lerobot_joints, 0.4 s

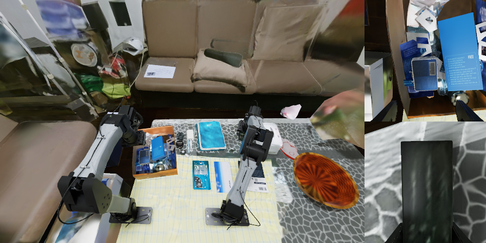R joints -23 137 107 -37 -2 -5, 510 -436 20, 38 -12 -92, -30 -95 0, 48. L joints -3 84 82 -76 2 -9, 289 209 204, 20 -4 -98, 9 -99 6, 67. Camera -89 -45 838, 64 4 -77, 2 -100 -3
{"right_j1.pos": -22.6, "right_j2.pos": 136.6, "right_j3.pos": 107.2, "right_j4.pos": -37.5, "right_j5.pos": -2.3, "right_j6.pos": -4.6, "right_grip.pos": 52, "left_j1.pos": -2.9, "left_j2.pos": 84.1, "left_j3.pos": 81.9, "left_j4.pos": -75.9, "left_j5.pos": 1.7, "left_j6.pos": -8.6, "left_grip.pos": 73}

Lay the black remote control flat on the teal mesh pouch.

{"right_j1.pos": -22.6, "right_j2.pos": 134.3, "right_j3.pos": 106.5, "right_j4.pos": -37.3, "right_j5.pos": -2.4, "right_j6.pos": -4.6, "right_grip.pos": 32, "left_j1.pos": -2.8, "left_j2.pos": 84.7, "left_j3.pos": 82.8, "left_j4.pos": -76.0, "left_j5.pos": 2.1, "left_j6.pos": -8.5, "left_grip.pos": 72}
